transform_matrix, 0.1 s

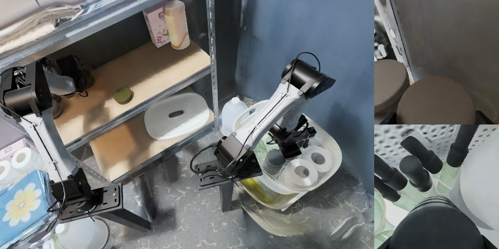R 107 -548 123, -1 -42 -91, -100 0 1, 78. L 538 371 422, 56 77 -31, 81 -59 -2, 76. Camera -242 -147 1046, 54 1 -84, -19 -97 -14
right matrix: 0.007 -1.000 -0.006 0.107 -0.907 -0.003 -0.422 -0.548 0.422 0.008 -0.907 0.123; gripper: 0.078
left matrix: 0.199 0.806 0.558 0.538 0.233 -0.592 0.771 0.371 0.952 -0.024 -0.306 0.422; gripper: 0.076

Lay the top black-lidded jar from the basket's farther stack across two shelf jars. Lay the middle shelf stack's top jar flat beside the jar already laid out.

right matrix: 0.006 -1.000 -0.006 0.107 -0.907 -0.003 -0.422 -0.548 0.422 0.008 -0.907 0.123; gripper: 0.036
left matrix: 0.199 0.805 0.558 0.538 0.233 -0.592 0.771 0.369 0.952 -0.023 -0.306 0.421; gripper: 0.036
